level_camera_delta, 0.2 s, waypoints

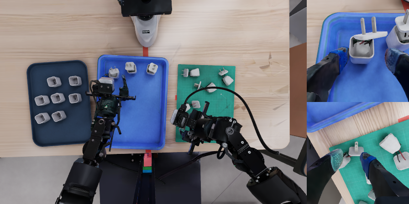R 113 646 -96, -35 93 -6, 37 20 91, 28. L -123 688 75, 9 52 85, 100 -2 -9, 49. Camera 724, 2 100 -3, 100 -2 0

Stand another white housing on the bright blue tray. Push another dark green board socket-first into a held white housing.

R500500500500500500501 L495486484499499502501
